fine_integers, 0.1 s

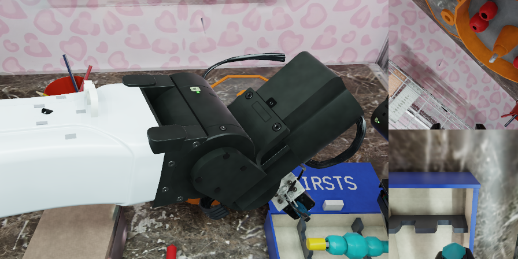R 152 -289 95, -4 -8 -100, -100 5 4, 15. L 262 -54 233, 84 -13 -53, -29 72 -63, 27. Camera -56 19 543, 71 -4 -70, -6 -100 0
15208,-28912,9504,21125,-22073,510,1547,26151,-5422,23325,-7370,20574,-5721,2699

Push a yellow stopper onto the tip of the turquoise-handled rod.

15561,-30422,9628,20624,-21921,1709,28,26091,-5571,23024,-7321,20617,-5677,2780
